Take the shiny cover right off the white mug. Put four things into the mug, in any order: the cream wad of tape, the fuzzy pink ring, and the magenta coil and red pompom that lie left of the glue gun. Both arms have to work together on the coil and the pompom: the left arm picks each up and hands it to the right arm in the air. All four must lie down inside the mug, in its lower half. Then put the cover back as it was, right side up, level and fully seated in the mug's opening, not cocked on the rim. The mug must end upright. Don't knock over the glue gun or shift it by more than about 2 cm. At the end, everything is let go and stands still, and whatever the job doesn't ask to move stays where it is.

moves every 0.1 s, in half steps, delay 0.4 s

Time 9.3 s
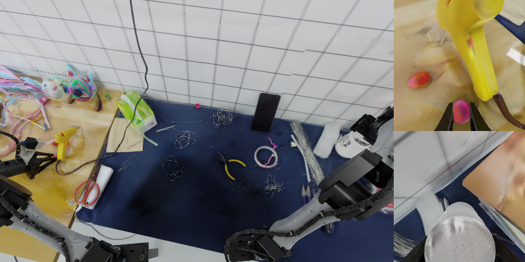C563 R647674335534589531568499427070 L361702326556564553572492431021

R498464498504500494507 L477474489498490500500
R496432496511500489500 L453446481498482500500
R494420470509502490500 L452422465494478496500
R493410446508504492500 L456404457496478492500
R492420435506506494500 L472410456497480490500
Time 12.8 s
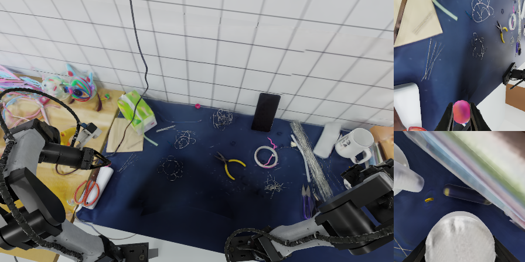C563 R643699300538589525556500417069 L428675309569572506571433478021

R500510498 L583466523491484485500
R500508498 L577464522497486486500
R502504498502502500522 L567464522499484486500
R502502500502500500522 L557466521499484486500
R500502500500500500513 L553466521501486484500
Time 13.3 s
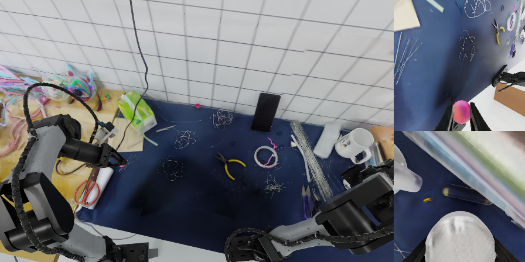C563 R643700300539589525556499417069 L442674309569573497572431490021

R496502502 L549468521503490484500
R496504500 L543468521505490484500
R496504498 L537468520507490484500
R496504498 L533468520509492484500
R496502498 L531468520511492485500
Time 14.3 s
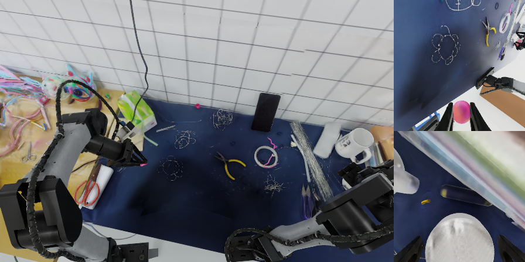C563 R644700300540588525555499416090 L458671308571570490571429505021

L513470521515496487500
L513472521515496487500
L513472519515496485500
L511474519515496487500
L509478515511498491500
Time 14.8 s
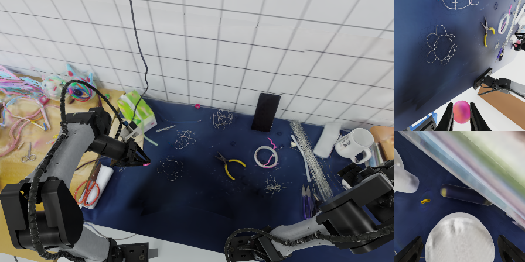C563 R644701300539588525555499416090 L460671308571570489571430507021

L506488508506498494500
L502496506
L498498504
hold
hold
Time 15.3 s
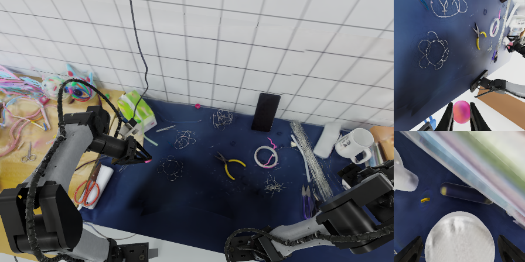C563 R643701300539589525555500416090 L462668310575566494566425504021

hold
R502468500 L528496498492500498500
R502438500 L554490495486500495500
R504426502 L560488497484500495500
R498400508508494496500 L572486498480498493500
R481392509514490497500 L576484500476494493500
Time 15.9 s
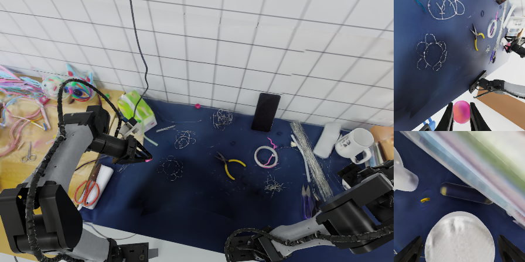C563 R643701299538589525555500416090 L462668311575566495566425504021

R465392510516486503500 L586486499473494490500
R447408513520480507500 L592486501469494490500
R435422514523476509500 L590490505467492490500
R421436513525472511500 L590494507464492492500
R439456511520478509500 L562502506472492494500
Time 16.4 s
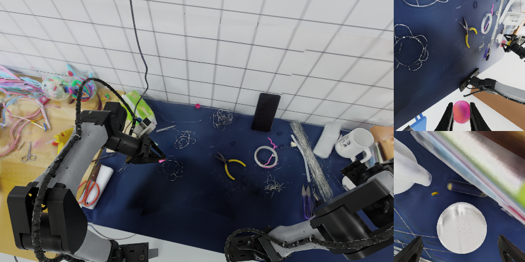C563 R640691299536590526556501417090 L475664309577562488563423510021

R431464510519478511500 L562500508474494495500
R425462512521478511500 L566500510472494494500
R409454509525474513500 L582498511470496492500
R429452510522478507500 L568502508474498495500
R429452512522478507495 L568502508472496494500
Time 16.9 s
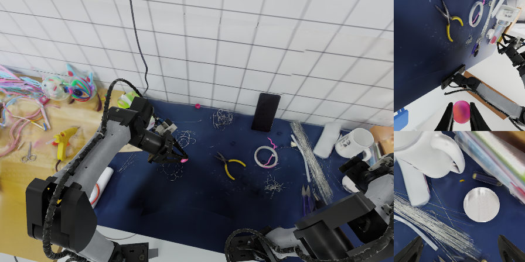C563 R629679301526588540565514425090 L493660307581555479559423523021

R421458511521478511495 L571500512472496494500
R405456511523474513494 L583498513468498492500
R423460512522478509494 L570502510474498495500
R421458511522478509494 L567502512472498494500
R415460511523476511494 L571502514472498494500
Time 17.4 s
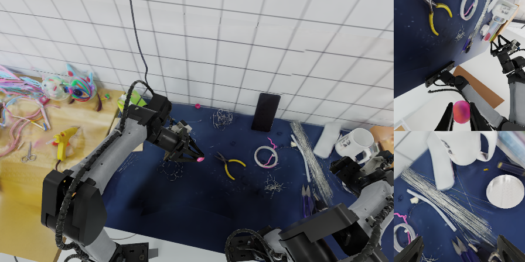C563 R617674301517585550571525434087 L505658307583549473556424534021

R401456512525474513494 L585500517470500494500
R417460513521476511494 L570504510474500495500
R415458515523476511494 L570504510472500496500
R411460513525474513494 L573502514472500496500
R397456512527472516494 L587500517470502494500
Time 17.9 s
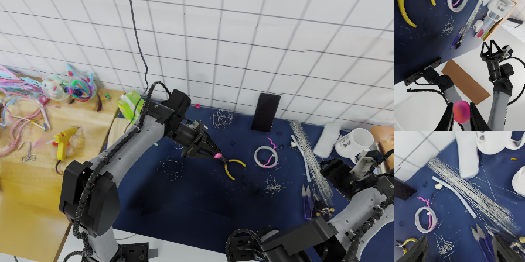C563 R603669301506580560575536444077 L519655309585541466553427544021

R417460511523476511494 L572506510474504497500
R415458511523474513494 L570506508472504498500
R411458509525474513494 L573504512470504498500
R397454508527472516494 L585502515468504496500
R415460507523476513494 L570510506472504498500
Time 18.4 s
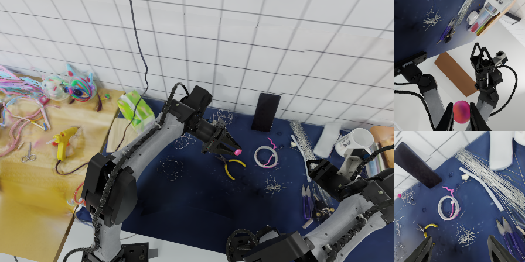C563 R589663302493573568578547458066 L533652310586532459551432553021

R418458505525476513494 L542516504480504501500
R414458505525474515494 L518518507488500501500
R406456503525474515494 L509518511494500502500
R420458503523476513494 L506522506
R432462502521480513495 L506524506
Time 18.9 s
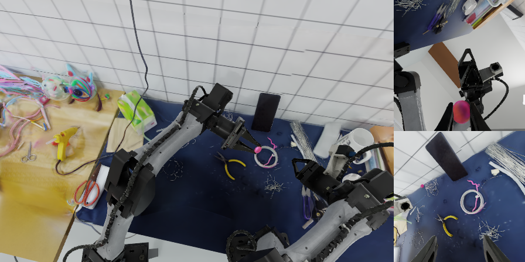C563 R575657303480564574579555473055 L546650310585524453551440561021

R442468501517484515500 L504522506
R444470501517484515500 L504516504
R450470499515486513500 L502506504
R458472500513488513500
R462474500513488511500
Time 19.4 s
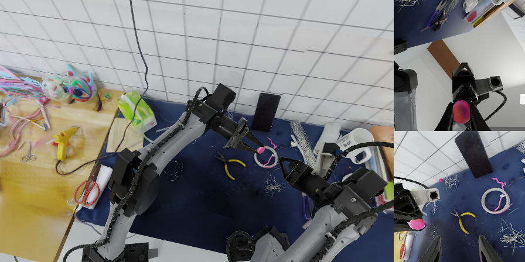C563 R563653304468555577578561489045 L548651310585522451552442563021

R464476500511490511500
R466476498512490509500
R468476498512490509500
R470478498512490509500
R474480499510492507500
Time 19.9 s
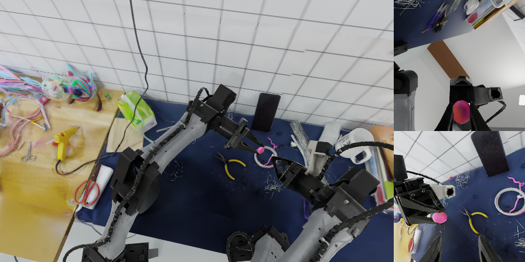C563 R557650304461550577576565497045 L548652311584522451552442563021

R480482499510494507500
R484482499508494504500
R486484501508496504500
R486484501508496504500
R486484501508496504500
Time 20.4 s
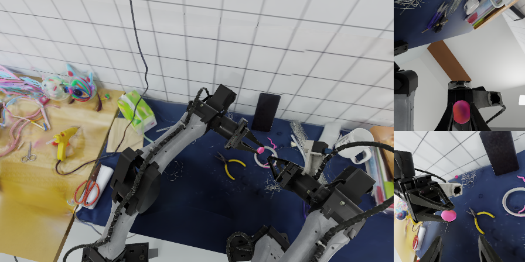C563 R553649304457547577575567501045 L548652311584522451552442563021

R490486501508496502500
R496492502506496502500
R498494502
hold
hold
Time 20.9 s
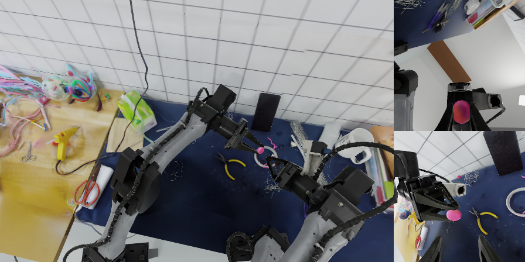C563 R552648304456545578573568502045 L548652311584523451552443563021

hold
hold
R491506516
R482512527
R486516527
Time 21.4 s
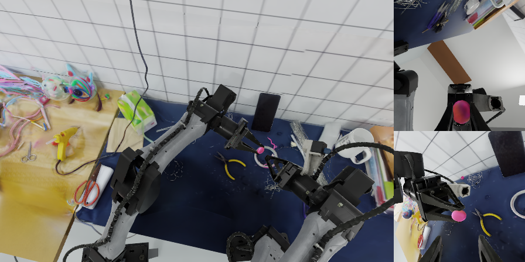C563 R551647304454543578572569505045 L548652311584523451552442563021

R498514530498510498500
R508512535496512498500
R504516534496512498500
R508514529496512498500
R512512527498512496500
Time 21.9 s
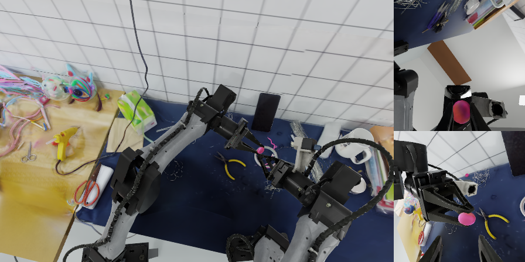C563 R546648306451541577573568510045 L548652311584523451552442563021

R513510525498512496500
R509510525498510496500
R509508519498510496500
R511508517498510496500
R511508517498510496500
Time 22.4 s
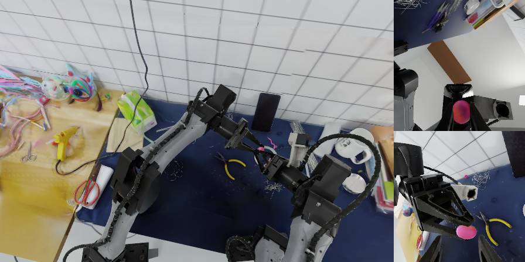C563 R545650310451542577572569509045 L548652311584523451552442563021

R511508513498508498500
R514506509498508498500
R514504507498508498500
R514506507498508498500
R512506507498508498500
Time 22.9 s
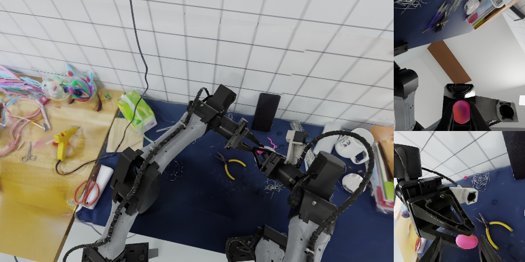C563 R544651312452542577573568508045 L548652311584523451552442563021

R514506507498508498500
R514506507498508498470
R512504505498506498470
R506504504498504498484
R504502502500502496494 L502504498
R504502502500502496494 L502504498
R504502502500500496494 L502504498
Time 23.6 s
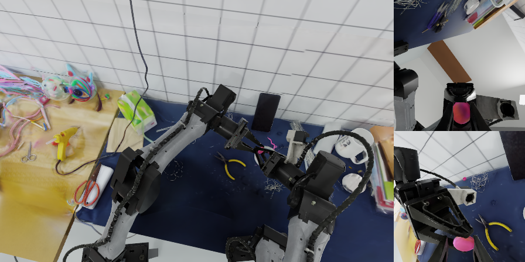C563 R545651313454543578572569505021 L548652311584522451551441563021

R502500502500500498504
hold
hold
hold
hold
hold
